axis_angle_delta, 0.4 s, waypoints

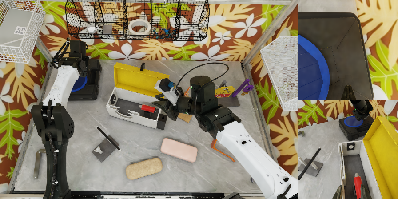R 356 -34 259, 36 82 -45, 91 -41 -2, 26. L 636 348 92, 56 32 -76, 82 -19 53, 0. Camera 66 -2 834, 46 -1 -89, 1 -100 1

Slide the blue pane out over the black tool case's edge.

right position: -0.6 0.6 1.2; rotation: 0.19 -0.22 0.96 4.6; gripper: 2.6
left position: -0.1 0.3 -0.7; rotation: 0.41 0.75 0.52 1.2
